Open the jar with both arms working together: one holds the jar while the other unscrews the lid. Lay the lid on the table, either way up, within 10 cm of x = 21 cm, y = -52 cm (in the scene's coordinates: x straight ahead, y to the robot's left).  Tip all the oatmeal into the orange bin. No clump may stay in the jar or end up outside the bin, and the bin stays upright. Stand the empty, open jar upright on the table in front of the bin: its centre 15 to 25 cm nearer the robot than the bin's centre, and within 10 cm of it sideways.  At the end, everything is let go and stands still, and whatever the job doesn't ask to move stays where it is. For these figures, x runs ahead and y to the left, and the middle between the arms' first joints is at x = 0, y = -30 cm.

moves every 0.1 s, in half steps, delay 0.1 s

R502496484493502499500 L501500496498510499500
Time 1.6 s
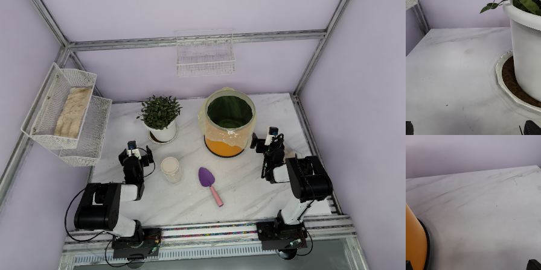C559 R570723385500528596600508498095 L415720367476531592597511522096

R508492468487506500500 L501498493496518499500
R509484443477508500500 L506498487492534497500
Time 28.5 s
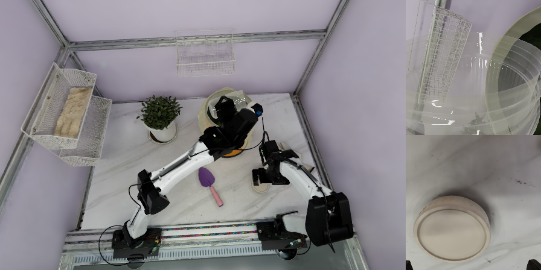C559 R566729324500600499600500501095 L519654377496527596539589477077

R541454494502494501500 L507472437513486451490
R545454492502492501500 L508478432514488450490
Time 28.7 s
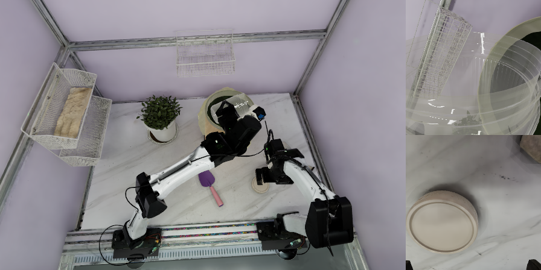C559 R570727324500600499600500500095 L522654371498525597548585479077

R547454491502492501500 L507480429515488446490
R542460492502492501500 L499478443513488451490
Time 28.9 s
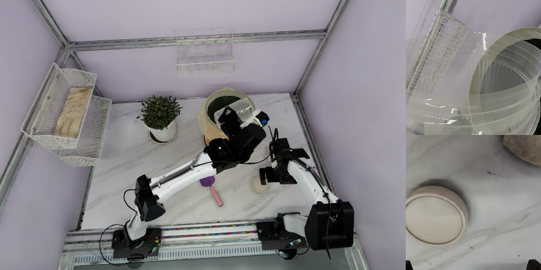C559 R573724323500600498600500500095 L524655366499524597555581480077

R545460492502492501500 L505480438514488447490
R550460491502490501500 L506486434514486443490
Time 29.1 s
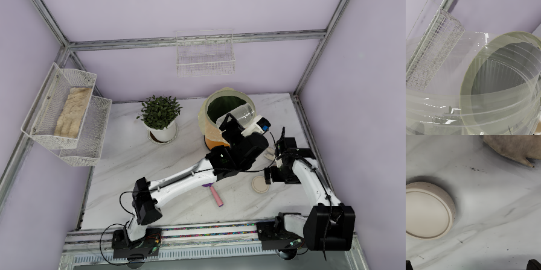C559 R577722323500600498600500499095 L526656361501523597563576482077

R543466493503492500500 L498490448511486453490
R525472497504490501500 L502498446512488449490
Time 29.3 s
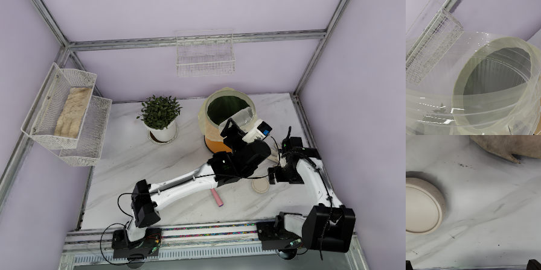C559 R581720322500600498600500499095 L528658356502521598570569484077

R507480498504490501500 L502506446513488444490
R502482501504492501500 L496504456511488453490
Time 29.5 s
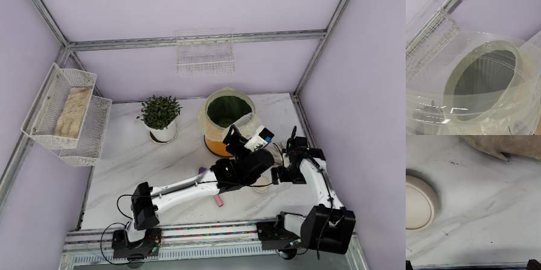C559 R583720322500600497600500500095 L530660351503519598576563485077

R502482504504494501500 L498514460511488450490
R502482504504496501500 L498522463512488446490
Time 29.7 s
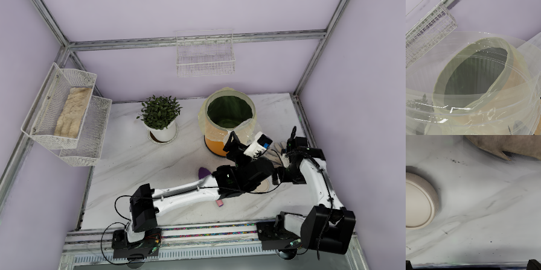C559 R583720321500600497600501502095 L531664348504518598582556487077

R502482504504496501500 L495528468510488452490
R502484504 L494538475510490455490
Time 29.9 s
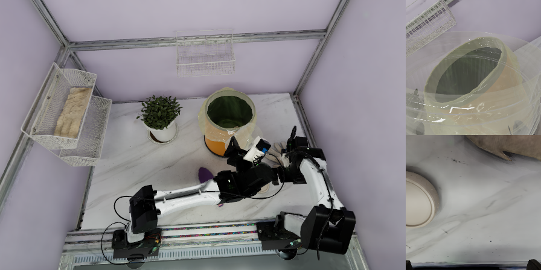C559 R583719322500600497600501503095 L532668345504516599587548488077

R502490501 L492542484511490453490
L490558490510490455490
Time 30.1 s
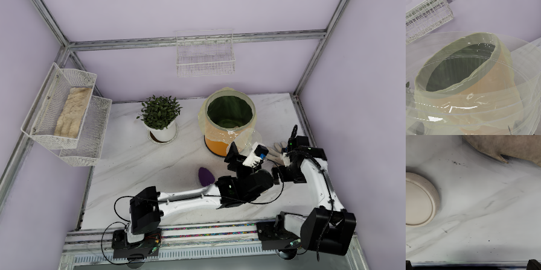C559 R583718322500600499600500504095 L533673343505515599590541490077

L492534494508490463490
L497534498508492463490
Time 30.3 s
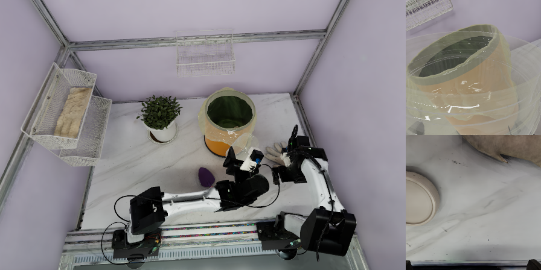C559 R583717322500600499600500504095 L532679342505513599593535491077

L499552502509492466490
L496588502507492472490
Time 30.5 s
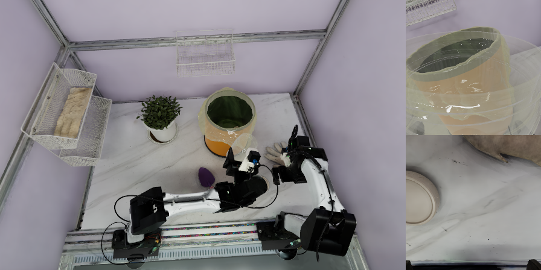C559 R583717322500600499600500504095 L532680342505511599596526493077

L499578502504494482490
L498574503505494481490
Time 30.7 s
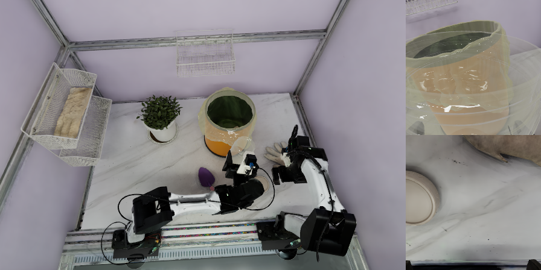C559 R583717322500600499600500504095 L532687342505510599597521493077

L496568505506494477490
L496582505505494474490
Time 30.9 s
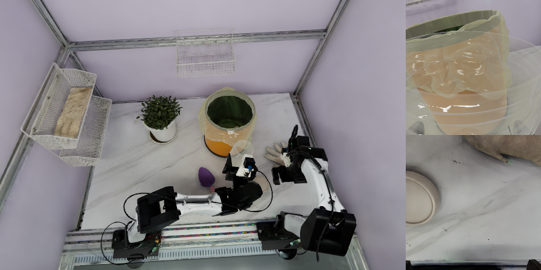C559 R583717322500600499600500504095 L532692342505509599598518494077

L495572503504494482490
L495576503504494482490
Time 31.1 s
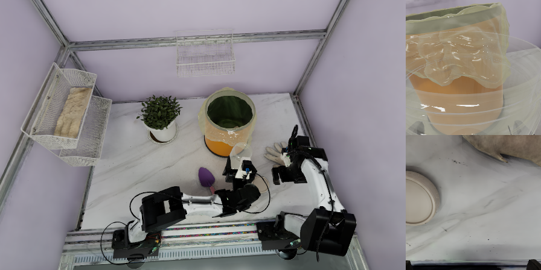C559 R583717322500600499600500504095 L532698342505508600599513494077

L493574502503494480490
L493582502503496480490
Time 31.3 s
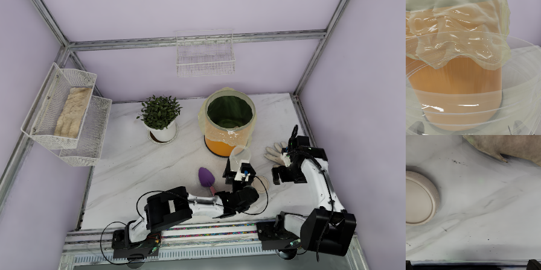C559 R583717322500600499600500504095 L533703342505507600599510494077

L490576503503496487490
L490566503501496488490
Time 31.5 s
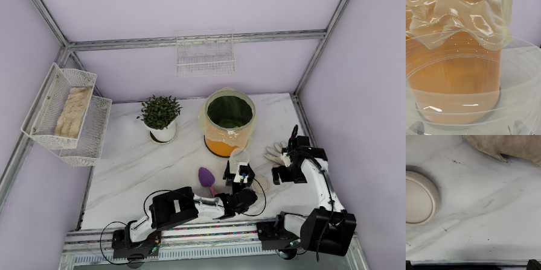C559 R583717322500600499600500504095 L533709342505506600600506495077

L492552504501496488490
L492548504502496491490
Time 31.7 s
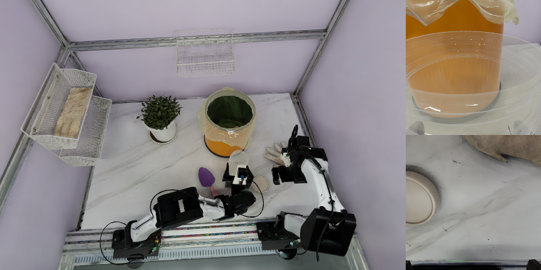C559 R583717322500600499600500504095 L533713342505506600600504495077

L489550504502496494490
L489548504
